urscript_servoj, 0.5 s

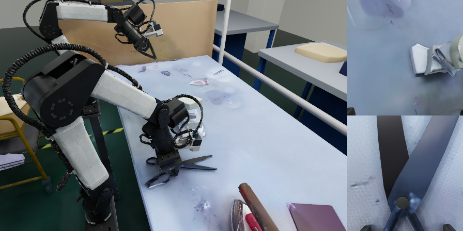R joints 25 84 40 -35 8 30, 241 -212 15, 23 -5 -97, -9 -100 3, 64. L joints 8 70 62 -45 35 4, 319 247 217, 56 -49 -66, -28 -87 41, 94. Camera 81 -664 570, 28 76 -59, 94 -34 0
servoj([0.4444, 1.4672, 0.6925, -0.6079, 0.1424, 0.5203]) # right
rq_move(80) # right
servoj([0.1405, 1.2292, 1.0752, -0.7801, 0.6024, 0.0764]) # left
rq_move(1) # left

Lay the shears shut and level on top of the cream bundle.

servoj([0.4380, 1.4717, 0.6914, -0.5656, 0.1383, 0.5238]) # right
rq_move(93) # right
rq_move(0) # left
